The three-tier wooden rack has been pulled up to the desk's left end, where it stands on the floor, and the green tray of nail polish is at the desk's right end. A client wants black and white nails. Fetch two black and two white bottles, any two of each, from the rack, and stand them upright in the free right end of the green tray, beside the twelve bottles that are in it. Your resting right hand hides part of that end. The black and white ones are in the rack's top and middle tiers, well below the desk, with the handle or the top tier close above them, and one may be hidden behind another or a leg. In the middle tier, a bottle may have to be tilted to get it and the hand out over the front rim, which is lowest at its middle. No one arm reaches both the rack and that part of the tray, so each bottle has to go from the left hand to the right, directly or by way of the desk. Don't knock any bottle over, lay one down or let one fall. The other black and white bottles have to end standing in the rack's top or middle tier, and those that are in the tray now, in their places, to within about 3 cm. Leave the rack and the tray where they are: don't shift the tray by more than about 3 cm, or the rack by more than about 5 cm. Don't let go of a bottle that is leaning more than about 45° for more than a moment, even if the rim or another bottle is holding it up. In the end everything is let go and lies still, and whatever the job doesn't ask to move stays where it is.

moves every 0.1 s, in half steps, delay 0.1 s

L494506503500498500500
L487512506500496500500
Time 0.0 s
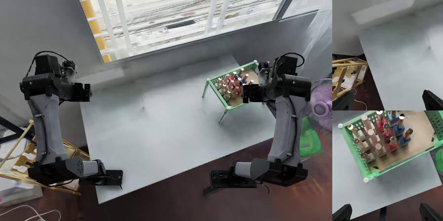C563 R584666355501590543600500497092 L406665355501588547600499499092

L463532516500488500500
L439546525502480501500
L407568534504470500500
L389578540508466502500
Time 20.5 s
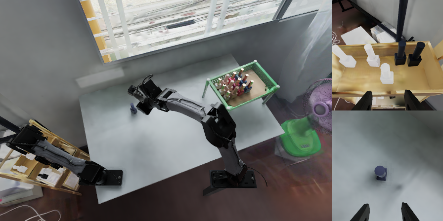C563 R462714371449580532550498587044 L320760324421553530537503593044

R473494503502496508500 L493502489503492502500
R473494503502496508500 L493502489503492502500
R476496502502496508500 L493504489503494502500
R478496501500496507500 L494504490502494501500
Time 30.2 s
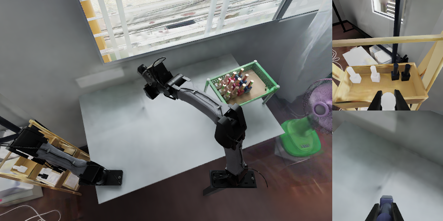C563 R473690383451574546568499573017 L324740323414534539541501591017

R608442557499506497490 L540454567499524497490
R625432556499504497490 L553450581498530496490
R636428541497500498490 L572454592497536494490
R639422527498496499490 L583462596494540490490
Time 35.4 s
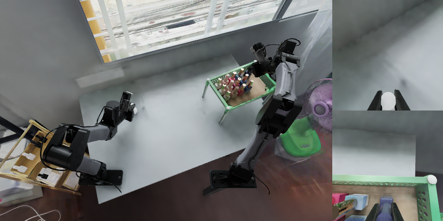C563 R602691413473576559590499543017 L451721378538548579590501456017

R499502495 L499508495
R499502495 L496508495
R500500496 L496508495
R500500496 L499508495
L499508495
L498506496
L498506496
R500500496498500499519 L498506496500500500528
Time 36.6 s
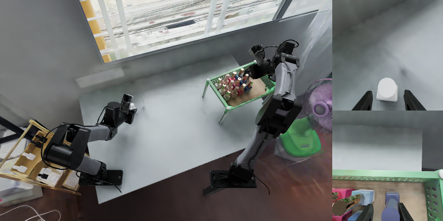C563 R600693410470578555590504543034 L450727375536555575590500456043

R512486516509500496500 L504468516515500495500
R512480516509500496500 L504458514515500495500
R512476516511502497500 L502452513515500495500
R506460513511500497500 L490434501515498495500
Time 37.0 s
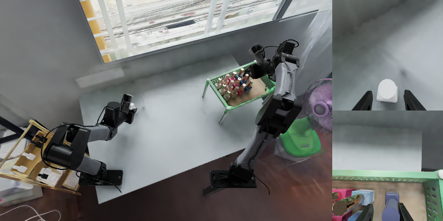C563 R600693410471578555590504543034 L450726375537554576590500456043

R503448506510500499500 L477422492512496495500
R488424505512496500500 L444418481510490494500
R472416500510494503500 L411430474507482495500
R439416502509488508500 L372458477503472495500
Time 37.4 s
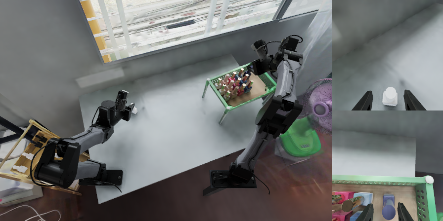C563 R601684412472576559590499543034 L446711375537543583591501459043

R407422504510484510500 L356484477500468496500
R377442510508480514500 L345512485495466497500
R363450514507478516500 L345522489495466497500
R359456513507478511509 L348528491498466496500
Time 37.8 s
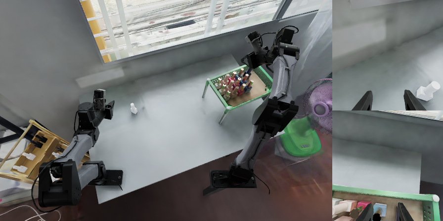C563 R587675414466572560586498551034 L420705374518539590598499480043

R359458513508480509509 L349536494498468496500
R358476511503482506505 L353540491499470497500
R362486511502486504500 L352534493503472499500
R367494511504488500500 L355534488506474501500
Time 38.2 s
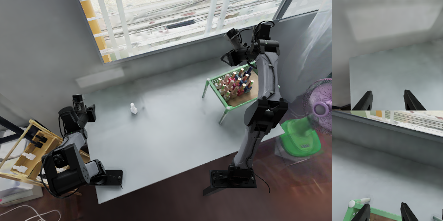C563 R562672415454571554578502563043 L394715370499545589600494504043

R374506515504492498500 L356534486507476504500
R377516517503494495500 L361538480509476505500
R378524515502494497500 L364540475509478508500
R375534516502496497500 L375554465507480508500
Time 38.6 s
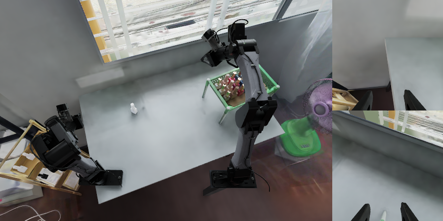C563 R538672413449571549571502571043 L372729363486551585597488523043

R374540518502496497500 L383564456504480509500
R375546513502498497500 L399576447499480509500
R375548509501498498500 L411586442497480510500
R378548504503498499500 L424596436493480508500
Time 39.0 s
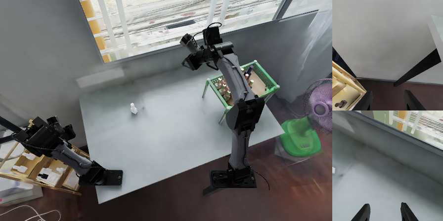C563 R515676410447572544565501576043 L356746352476557579591486539043

R379552497503498499500 L431602431491480508500
R382562488501496498500 L436606426489478507500
R385570480502496497500 L441612422486478508500
R389578468500496496500 L446620418483476509500
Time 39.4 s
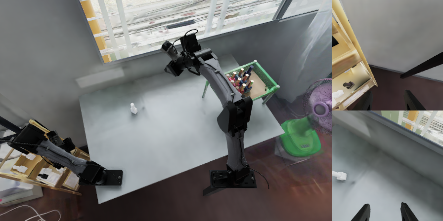C563 R497680405444572541560501580043 L350764341471563572586484549043

R395580463500496496500 L450626414482474508500
R401580455502496497500 L456632412481472510500
R408578452504496498500 L456634412482470511500
R417574448505498496500 L455634414483468513500
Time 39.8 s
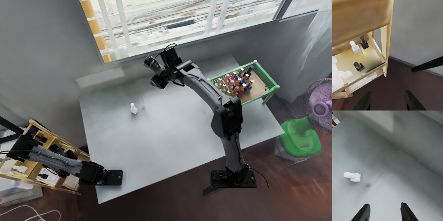C563 R479691393443575534553502585043 L346786328464570562578486561043

R422560448507498500500 L451634417485468514500
R432546454509500501500 L439622426489470519500
R441540459508502502500 L429610434492470523500
R452528470510506503500 L423584449495474525500
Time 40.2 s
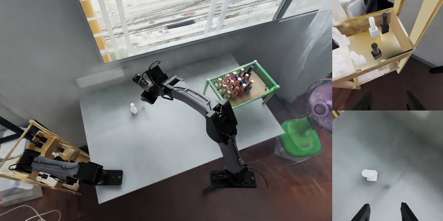C563 R466706378445579527546502589043 L339812315451572550567493574043

R460520477510506506500 L422564462497478526500
R470514488510508506500 L433538473499482522500
R476504493510508506500 L443524479501484519500
R481492505510508506500 L463514481500486512500
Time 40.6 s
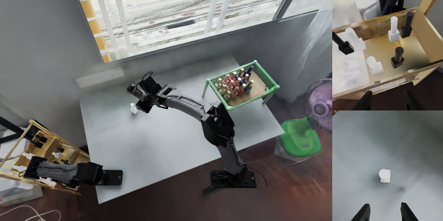C563 R460713371446580526545502589043 L327822312439565546562502579043

R486488508510508506500 L476512482500486507500
R490486513510508506500 L489512480501488503500
R493488512509506505500 L497510482501490503500
R495488513509506505500 L501510482500490500500
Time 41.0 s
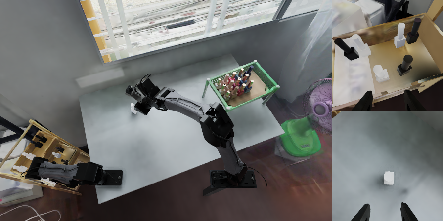C563 R459713369446580527546501589043 L323823312435562545560504580043

R495486513509506505500 L501508482499492502500
R495486513509506505500 L499508481499492502500
R496486511509506505500 L499508481499492502500
R495488509507504504500 L500508484500492500500
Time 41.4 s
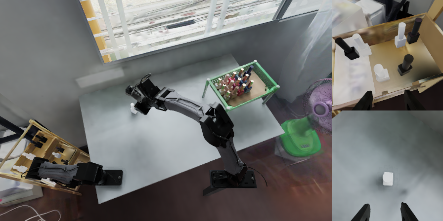C563 R458713370446579528547501588043 L323823312435561545559504580043

R496486507504502505500 L499504490
R497484505 L496500495
R498486503 L497498498
R502488501
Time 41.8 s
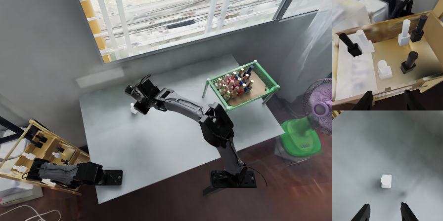C563 R458713371445578530548499588043 L323824310434561543557504582043

R502490501
R502494501
hold
R502504501
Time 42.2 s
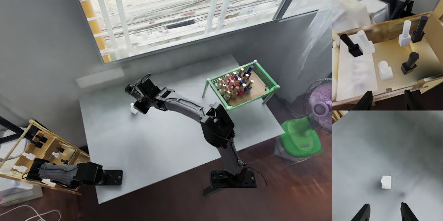C563 R458711371444577531548499588043 L323824310433561542556504582043

R502504501
R502504501
R502504501
hold
R502504501
hold
hold
R501504498
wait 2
R495506501 L493508505496502502500
R491510504 L483514509495504504500
R478522510500502500500 L463526520493506508500
R467534518 L451534529489508507500
R457546523 L449540533488506497500
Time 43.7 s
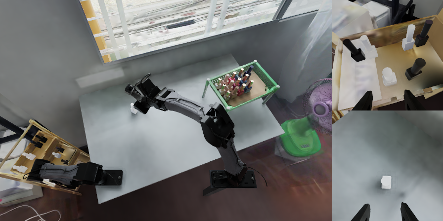C563 R457711371444577531548499588043 L317825310430558542556507583043

R449560524 L456542537486504488500
R455564518 L478542526489496471500
R459558516499502497500 L495542513492488458500
R465542512 L508534502494486458500
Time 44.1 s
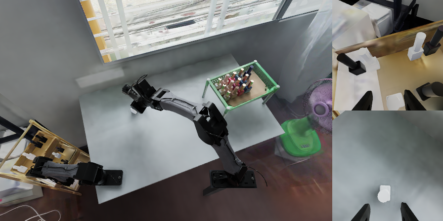C563 R453717374445577532549499587043 L310829314431561540556509582043

R468532512 L497514501497486466500
R477526508 L481492505499490481500
R481526505 L484492507499494486500
R484526504 L487490511498498492500
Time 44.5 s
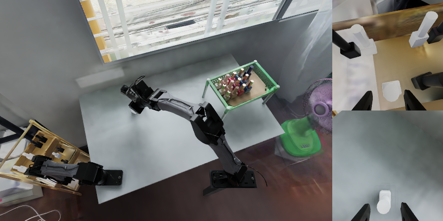C563 R450718375445577532549499587043 L312834312439571535552502585043

R484528504 L487490511499500495500
R484526504 L486490513
R484528504 L486490513
R487526502 L487490511
